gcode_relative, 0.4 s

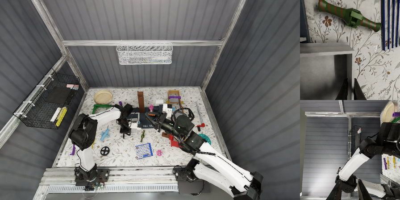R 212 -45 358, 52 85 1, 0 1 -100, 24. L 255 99 39, -23 -19 -95, -97 -2 24, 7. Camera -119 -55 894, 63 0 -78, -1 -100 -1

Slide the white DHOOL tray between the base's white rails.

T2 G91 G1 X0.1 Y0.0 Z0.0 A0.2 B2.0 C0.0 S0.0
